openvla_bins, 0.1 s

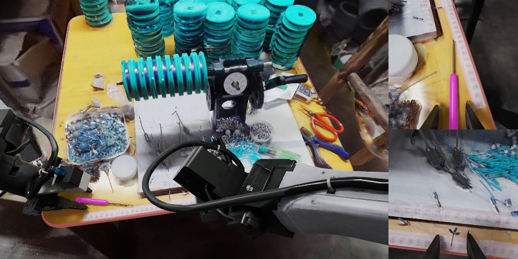R 43 132 562, -12 14 98, 97 -21 15, 29. L -224 138 551, 68 45 58, -10 84 -53, 29. Camera 560, 2 -53 -85

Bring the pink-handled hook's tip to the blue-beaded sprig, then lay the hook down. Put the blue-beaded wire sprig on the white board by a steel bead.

128 128 128 128 128 128 77 128 128 128 128 128 128 77
